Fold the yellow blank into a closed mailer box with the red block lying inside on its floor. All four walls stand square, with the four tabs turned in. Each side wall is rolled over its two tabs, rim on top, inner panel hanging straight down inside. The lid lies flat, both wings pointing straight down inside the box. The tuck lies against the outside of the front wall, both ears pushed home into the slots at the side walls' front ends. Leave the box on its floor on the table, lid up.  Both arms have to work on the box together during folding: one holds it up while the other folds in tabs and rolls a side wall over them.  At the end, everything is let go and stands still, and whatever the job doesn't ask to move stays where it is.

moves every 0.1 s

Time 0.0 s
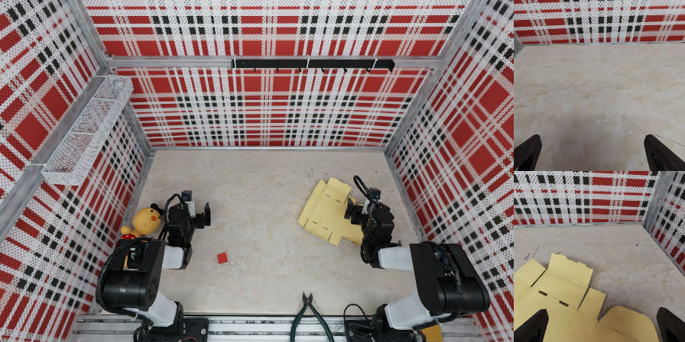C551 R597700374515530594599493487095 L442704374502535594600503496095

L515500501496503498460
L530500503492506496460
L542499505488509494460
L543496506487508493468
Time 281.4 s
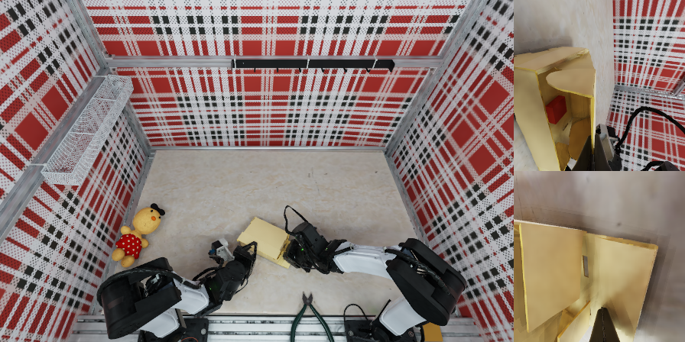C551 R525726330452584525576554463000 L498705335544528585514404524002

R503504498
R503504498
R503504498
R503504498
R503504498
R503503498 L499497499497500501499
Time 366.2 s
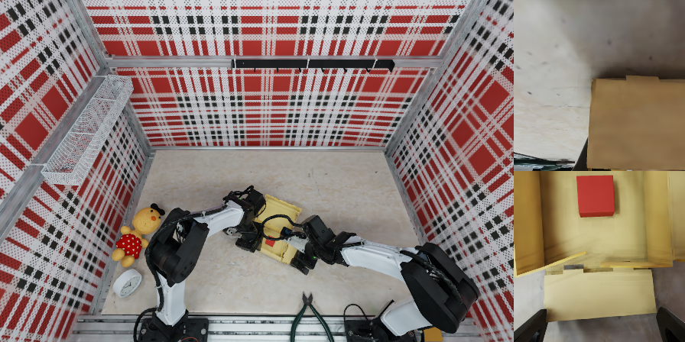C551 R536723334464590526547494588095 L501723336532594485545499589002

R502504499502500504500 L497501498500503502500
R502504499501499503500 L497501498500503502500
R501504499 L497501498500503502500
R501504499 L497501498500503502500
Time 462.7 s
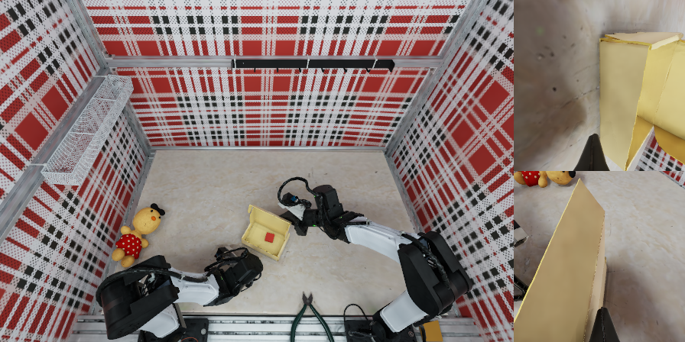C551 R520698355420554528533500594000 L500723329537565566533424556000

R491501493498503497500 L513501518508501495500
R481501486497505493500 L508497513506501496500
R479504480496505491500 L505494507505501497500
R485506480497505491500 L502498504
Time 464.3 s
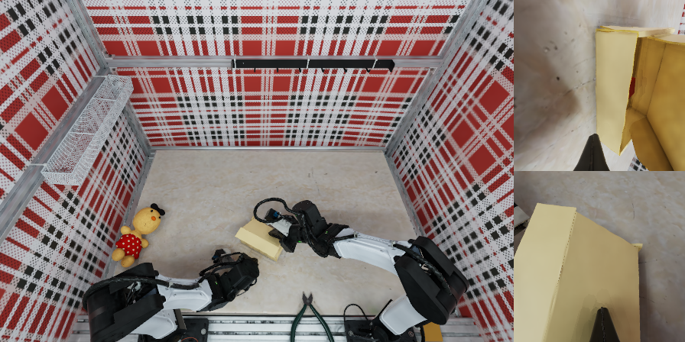C551 R511706343430565528537500593000 L497719325539564566533423554000

R494516498 L483502482488498508500
R495517499 L486499485488498507500
R496513500 L494497489491499505500
R496511501 L497496489491500503500
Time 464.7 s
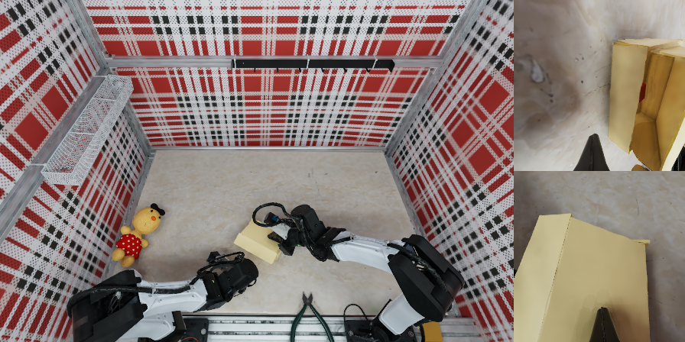C551 R510709342429565528537500593000 L493719323533571563537429560000

R497510502 L497496489490501503500
R497512502 L498493489490501502500
R498513501 L499490489490501502500
R498513501 L498492490491501502500
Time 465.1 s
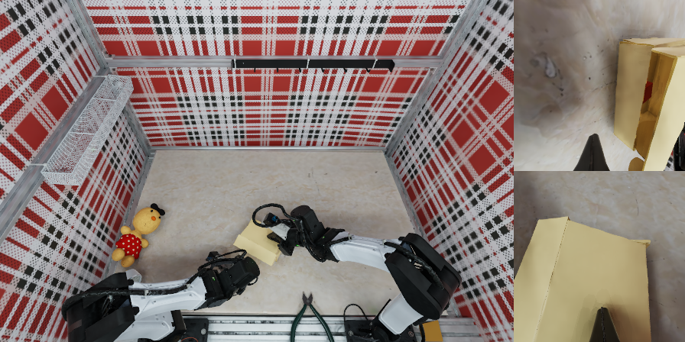C551 R510710343429565529537500593000 L492718321530576558541435564000

R498511501 L498495491493500501500
R498509501 L499497492494500500500
R499508501 L501497494495500499500
R499508500 L503495495496500498500
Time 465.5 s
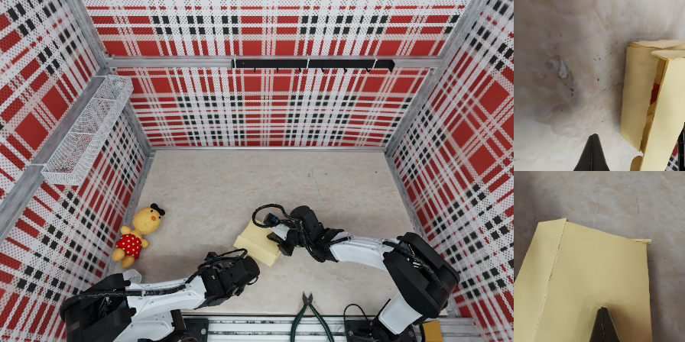C551 R510710343429564529537500593000 L491718320528579555543438566000

R499508500 L505494497497500497500
R499507500 L505493497498500496500
R499504500 L505494498498500497500
L503496498
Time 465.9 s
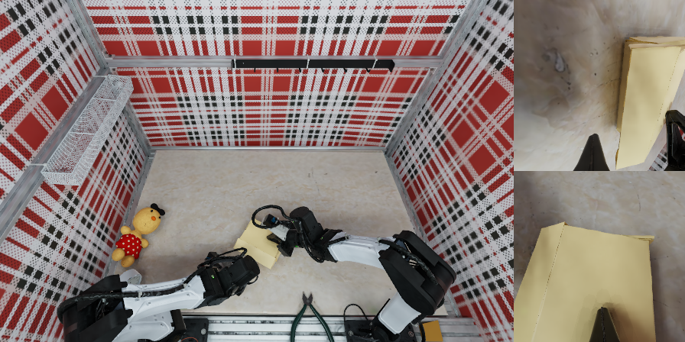C551 R510712343429565528537500593000 L492717319530579554541438567000

L502499499
hold
hold
hold
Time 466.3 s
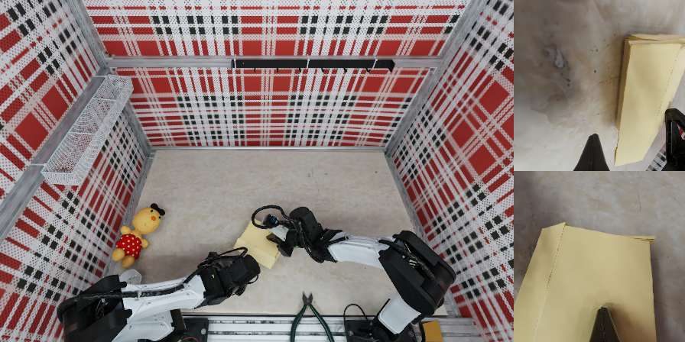C551 R510712343429565528537500593000 L492716319530579553540439568000

R500503500
R500506500
R500506500
R500504500
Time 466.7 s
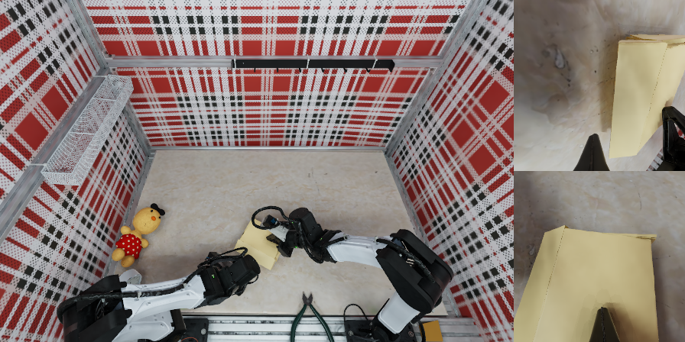C551 R510714343429565528537500593000 L492716319530579553540439568000

R500486500
R501470500
R500468500
R505467516
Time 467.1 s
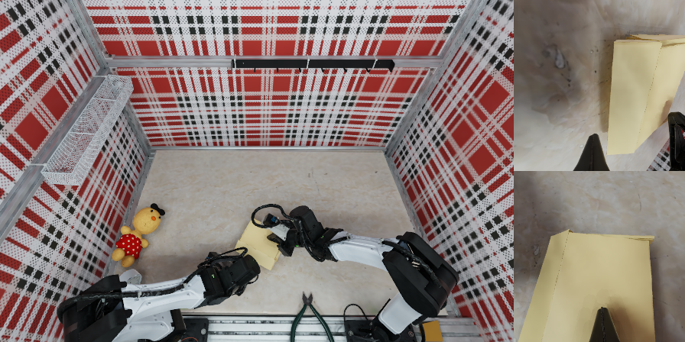C551 R510710343430566528537500593000 L492717319530579553541439568000

R511475529
R517483537
R514490529494504500500
R507497514487508500500
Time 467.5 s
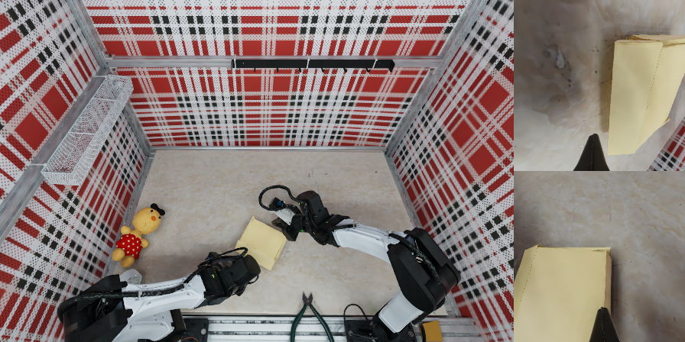C551 R515705354431565532543501590000 L492717319530579553541439568000

R503500503482511501500
R502499501479515502500
R502499503478518502500
R503499505478520502500
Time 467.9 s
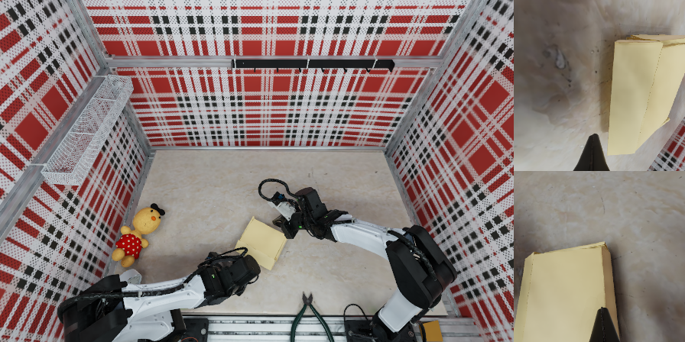C551 R515706355434569529554518582000 L492717319530579553541439568000

R503499506478521502500
R504500506477521501500
R505500506477521501500
R505500506478521501500
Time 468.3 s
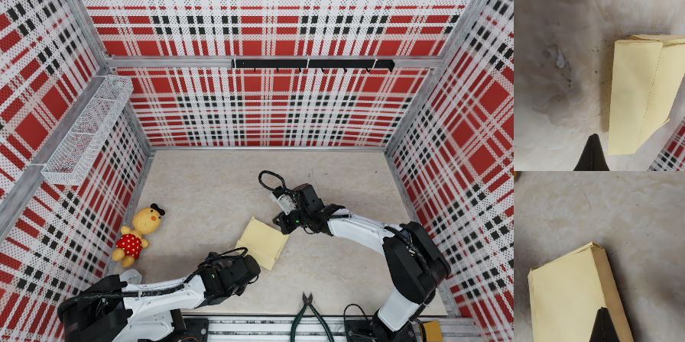C551 R515706356438574527568534565000 L492717319530579553541439568000

R506500505478521501500
R506500505477522501500
R507499507477522501500
R508499507478522501500
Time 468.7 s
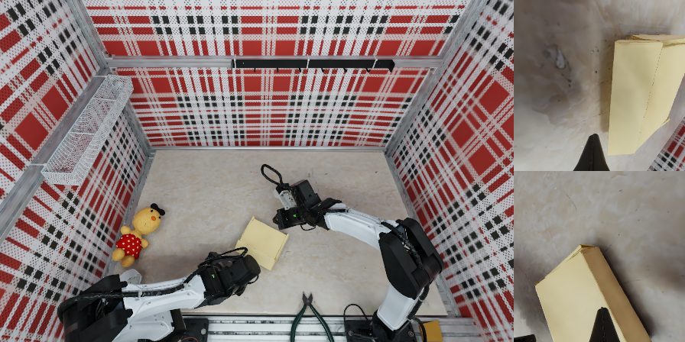C551 R515707357441578523578546542000 L492717319530579553541439568000

R508500507478522501500
R508500505477522501500
R507500505477522501500 L500501502
R507499505477522501500 L500502504499500501500
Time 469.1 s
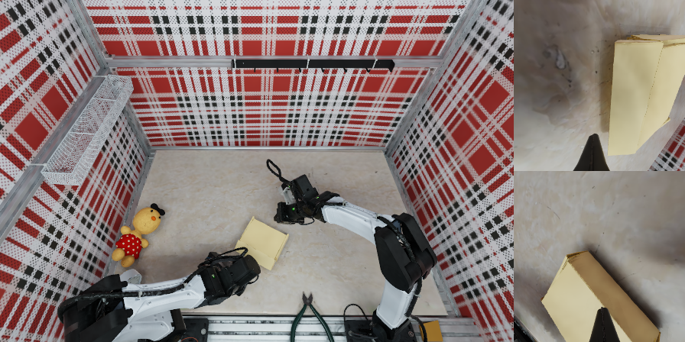C551 R516708359445581519583553515000 L492717319530580553541439568000

R507499504477521502500 L500503505498501501500
R506499503477521502500 L501502507497501501500
R506499503476521502500 L504500507497502499500
R506499502476521502500 L507499506497502499500
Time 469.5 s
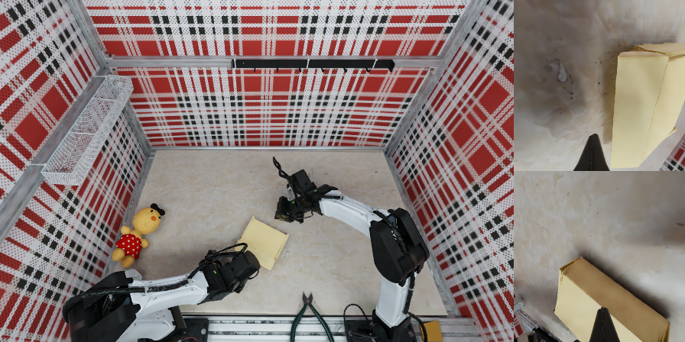C551 R517709361447583514583555487000 L490719321527582551543442570000

R506498502476521502500 L507500505496502499500
R507499501476521502500 L507500506496502499500
R504511499482515501500 L506499504497502499500
R502522497488509500500 L504499501498502498500
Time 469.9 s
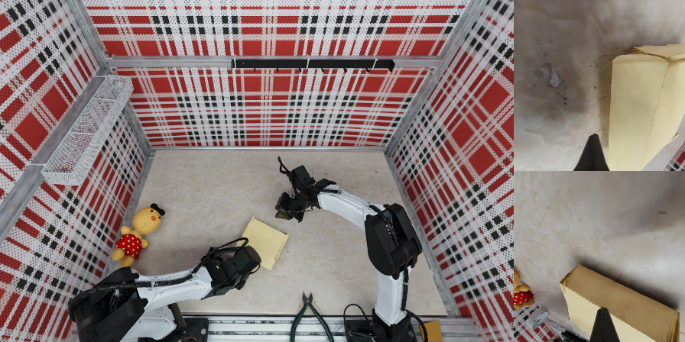C551 R518711363447584509577552463000 L491720323526583549544445571000

R501521496492505500500 L504498499499502498500
R500523497495502500500 L504498500
R499521498497501501500 L504498500
R498520499 L503498500
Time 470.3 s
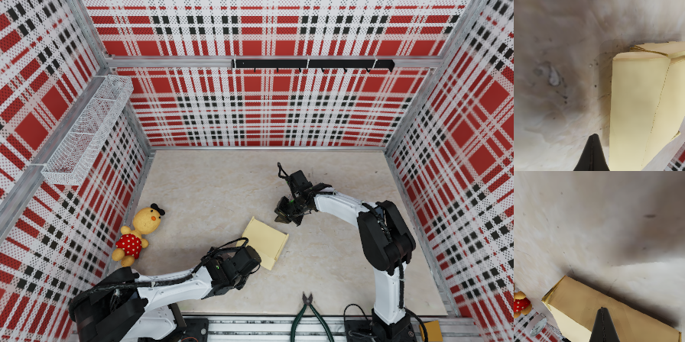C551 R518718363448585507576550459000 L491720322527583548545445570000

R499518498 L503498501
R499512499 L503498501
R498507496 L502498501
R496505494 L502498501
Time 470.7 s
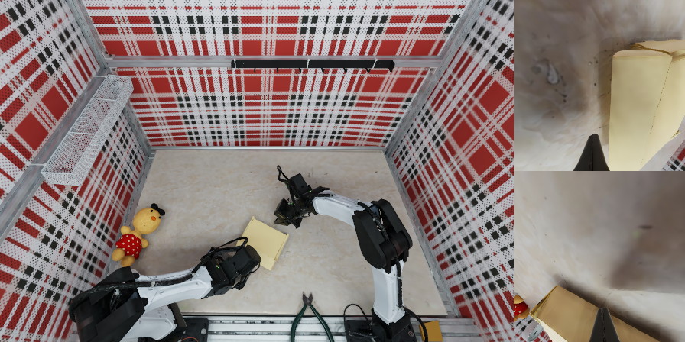C551 R518722363447585507576551459000 L492720322528583548544445571000

R496505491 L501498501
R496505491 L501498501
R496505491
R497504492
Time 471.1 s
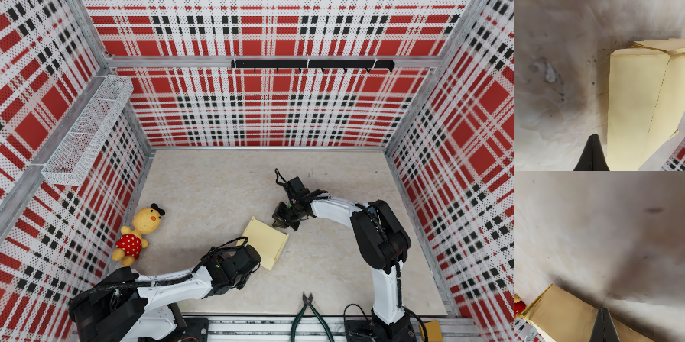C551 R516724361447585507576551459000 L492719323528583548544445571000

R498502494
R500501496
R501500498
R502500497
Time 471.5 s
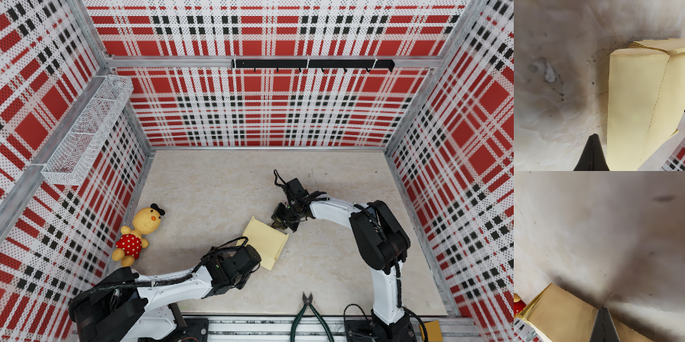C551 R515724360447584507575551459000 L492719323528583548544445571000

R503501497
R503501497
R502501497
R502500497
R502500497
R502500498
R501499499
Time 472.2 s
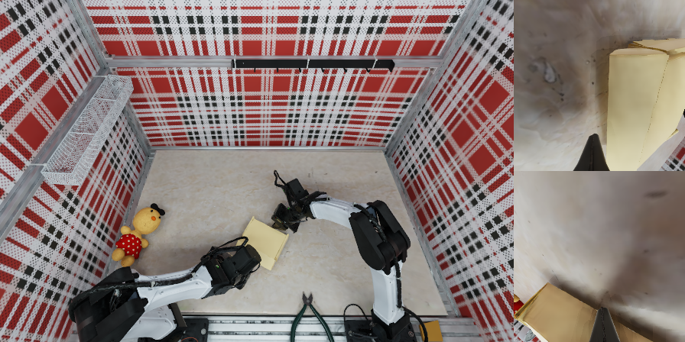C551 R515724359447585506576550458000 L492719323528583548544444571000

R501499499
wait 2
R500498501
R500498501
R500498501
R499498501
R499498501
R499498501
R499498501
R499498501
R499498501
hold
R499498501
R499498501 L501504503499500501500
R499498501 L502507506
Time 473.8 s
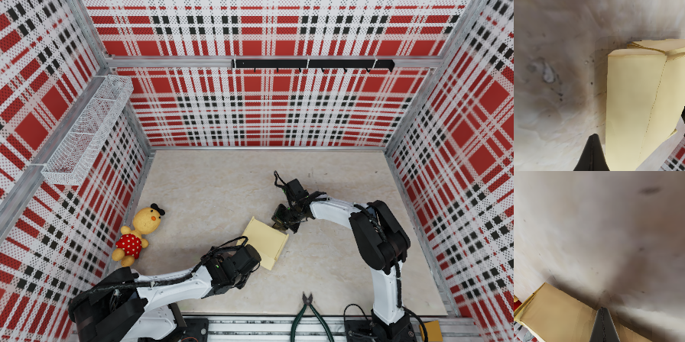C551 R516725359448585505576549458000 L492719323528583548544444571000

L502508506498500501500
L504509505
L506508505
L508507505
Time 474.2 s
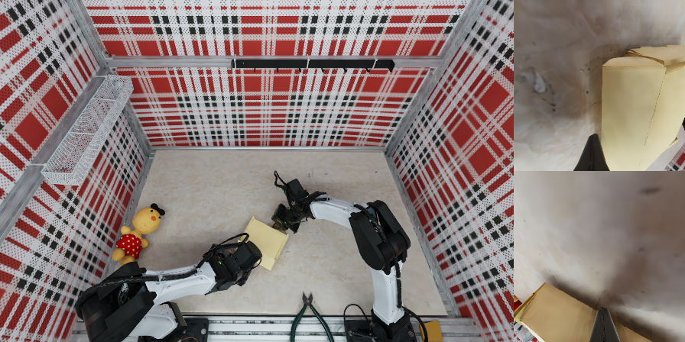C551 R516725359448585505576549458000 L493721326526584548543445572000

L507507504
L507507504498502500500
L506507504497502500500
L506507504497502501500
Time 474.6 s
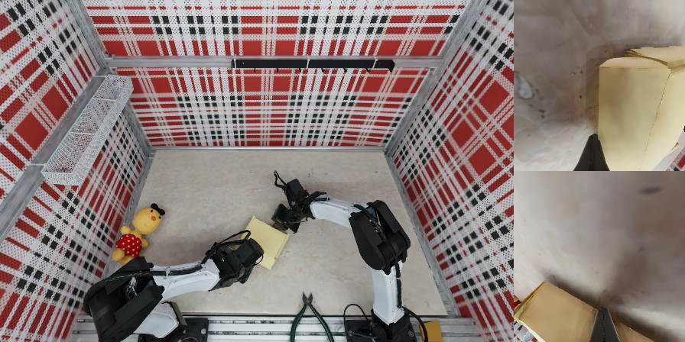C551 R516725359448585505576549458000 L494722328526584547544446572000

L505506501497502500500
L504506499
L503505498
L502505498
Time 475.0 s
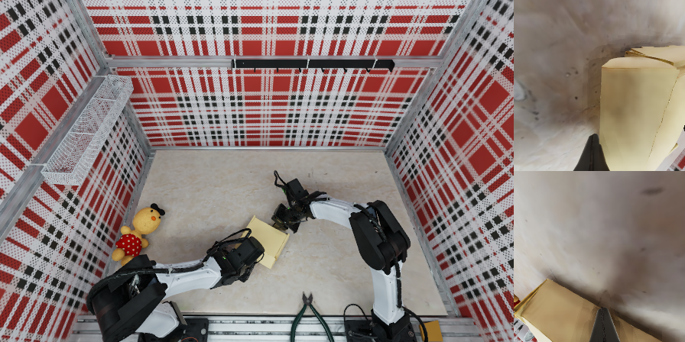C551 R515724359447585505576550458000 L494722328526585547544447572000

L502506498
L502505498
L502505498
L501503499
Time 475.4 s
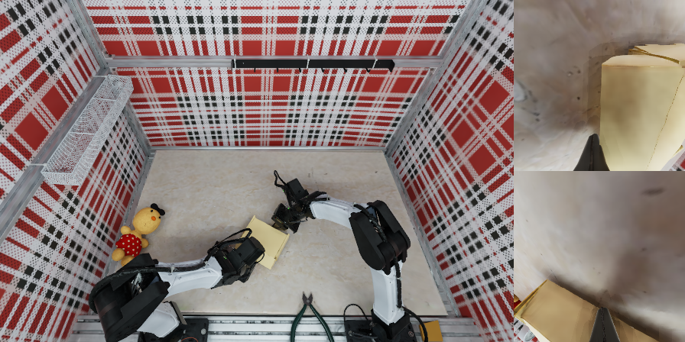C551 R515724359447585505576550458000 L495723328527585545545448572000

hold
hold
hold
L501502502
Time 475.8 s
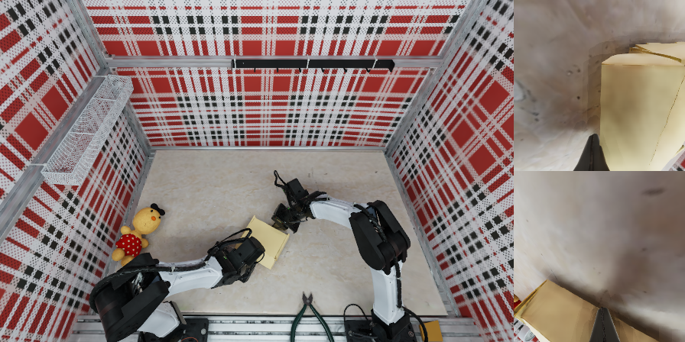C551 R515724359447585505576550458000 L495723328527585545545448572000

L502503504499500501500
L503503506498500502500
L505502508
L503500505
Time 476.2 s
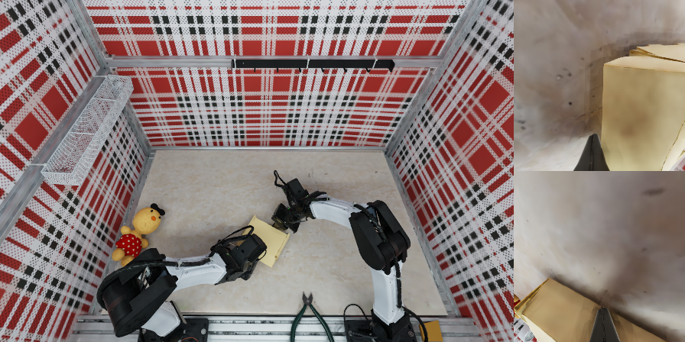C551 R515724359447585505576550458000 L496724330526586544545449573000

hold
hold
hold
L496496494495500503500
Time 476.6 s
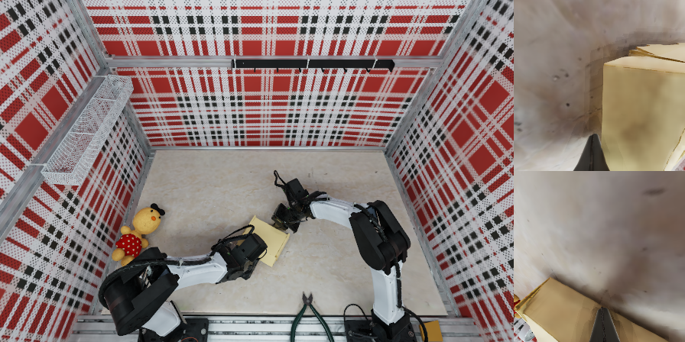C551 R515724359447585505576550458000 L496724330526586543546450573000

L493492489492501505500
L493482490486501508500
L493475491481500511500
L496480497482500511500
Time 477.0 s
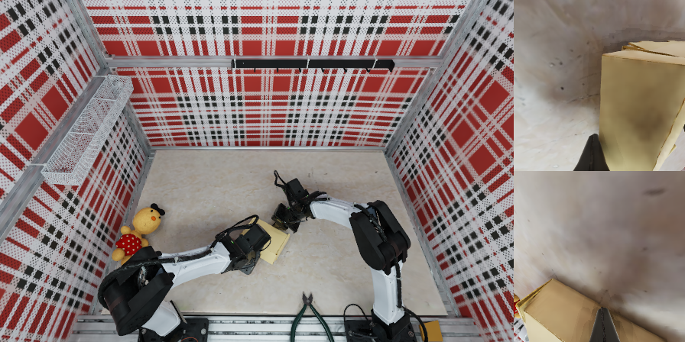C551 R515724359447585506576550458000 L498717331522591534548459578000

L496494497484501511500
L490509491486501511500
L488514489488501510500
L492511493491501507500
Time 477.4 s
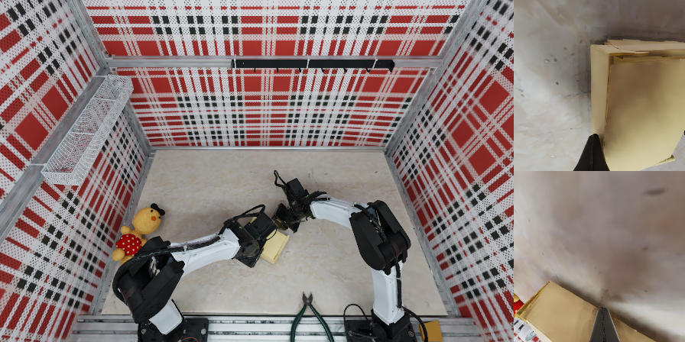C551 R515724359447585506576550458000 L498717332515596524551471581000

L496508497493500505500
L497509498494500505500
L498509498494500505500
L498509499494500504500
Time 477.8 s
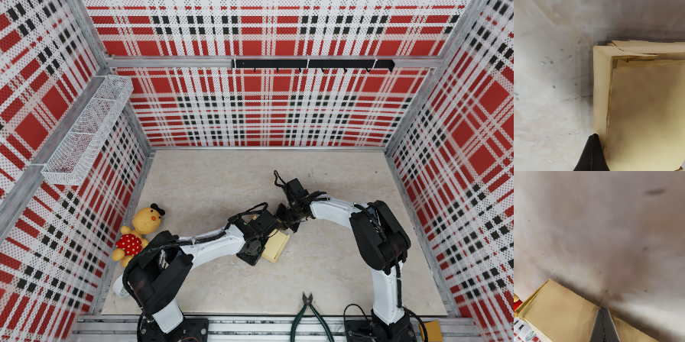C551 R515724359447585506576550458000 L499719333512597520552476582000

L497506498495500504500
L496504497496500503500
L496502497497500502500
L496502497
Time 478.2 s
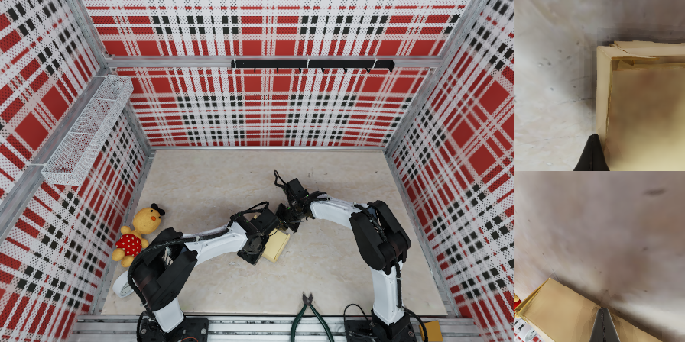C551 R515724359447585506576550458000 L499720333511598518552479583000

L496502496
L496502496
L496502496
L497502497
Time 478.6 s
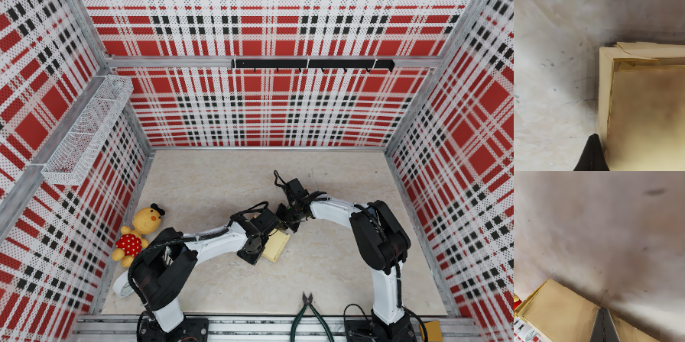C551 R515724359447585506576550458000 L498720333511598517552480583000

L498501498
hold
hold
hold
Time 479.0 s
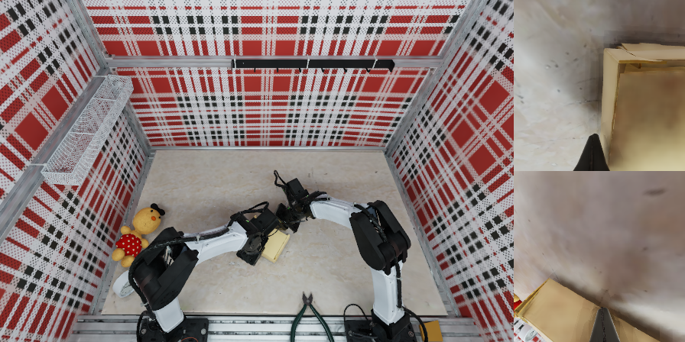C551 R515724359447585506576550458000 L498720332510598516552481583000

L501500502498500502500
L503500504495500503500
L503500505496500503500
L501502503497500502500
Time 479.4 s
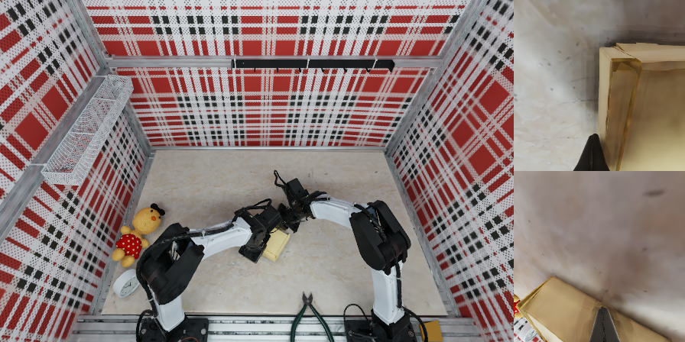C551 R515724359447585506576550458000 L499720334507599512553486584000

L500501502
L501501503
L501501503
L501500503
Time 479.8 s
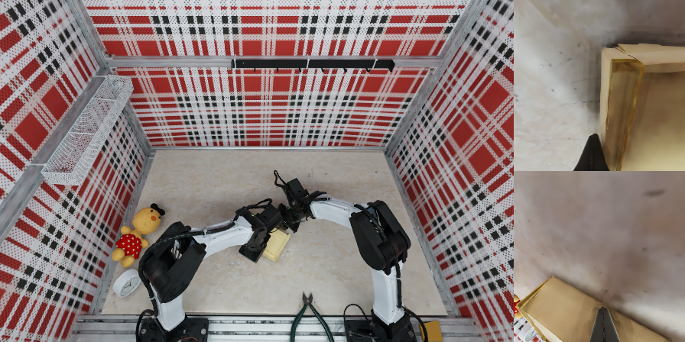C551 R515724359447585506576550458000 L499721334506599511553487584000

L502500503
L502500503
L502500503
L502499503
L502499503
L502499503
L502499503
L501499503
L501499502
L501499502
L502499502
L502499502
L502499502
L502499502
L501499502
L501499502
L501500501
L498499496
L494498492500501500500
R504499505 L494499492
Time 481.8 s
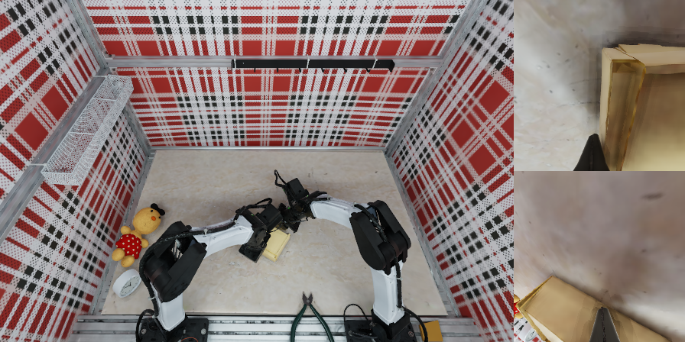C551 R516724359447585506576550458000 L499721334506599511553487584000

R507497511 L495498492
R507483511 L495497493
R507472510 L494498492
R508465507 L500498484
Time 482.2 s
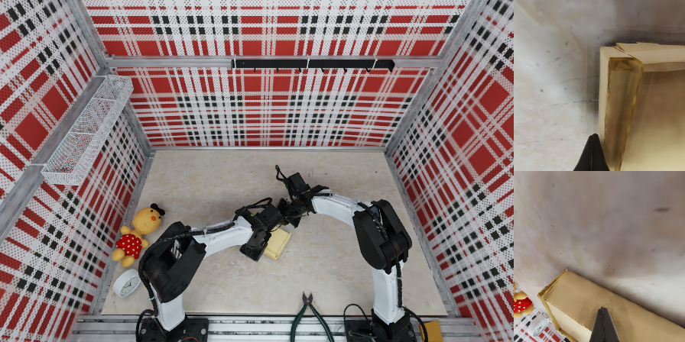C551 R516719362446584505575551457000 L500721335509599513553484583000

R508458505 L508499478
R513467493495499494500 L514500475498500502500
R517479482488499489500 L518500474498500503500
R522494471482499484500 L518500477498498503500
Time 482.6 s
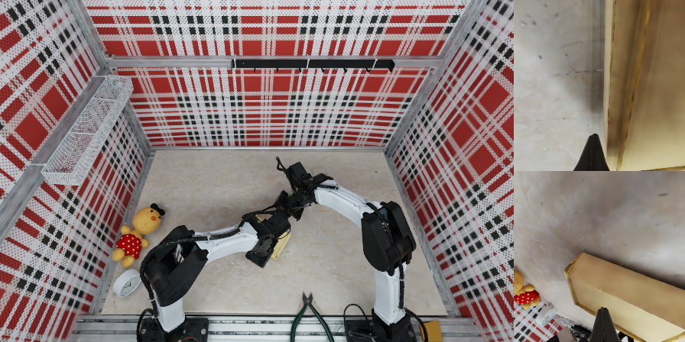C551 R517708361448586501576546455000 L507719330511598514555482582000

R524503465478499481500 L518501480498497504500
R522511473483499484500 L507506483497497505500
R521517473482499483500 L497509487496497506500
R520518473483499483500 L490508491496497506500
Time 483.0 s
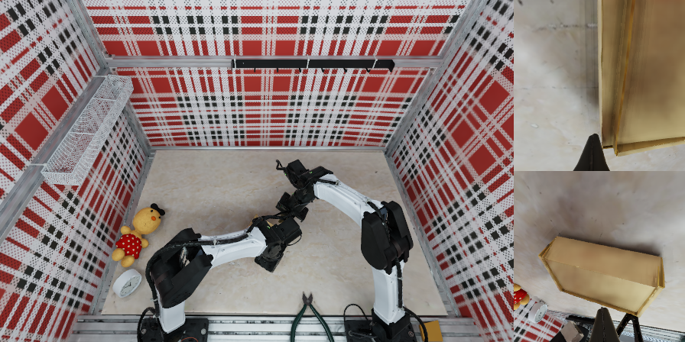C551 R521706355458590487581531449000 L513718326513598514555481581000

R518514475484498484500 L489508493497497506500
R515512481488499487500 L489508493497498507500
R515511483489499488500 L489508493497498507500
R514511485490499489500 L490507493497499506500
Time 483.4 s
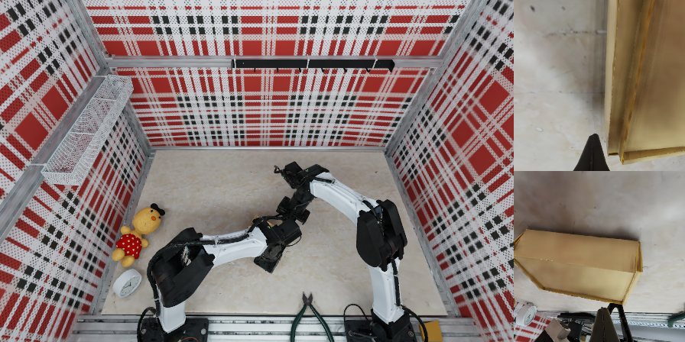C551 R523706350465591477583519448000 L511720326509599513554484583000

R513511486490499489500 L494503495498499503500
R513511486490499489500 L497501497
R513511486490499489500 L499500498
R513511486490499489500
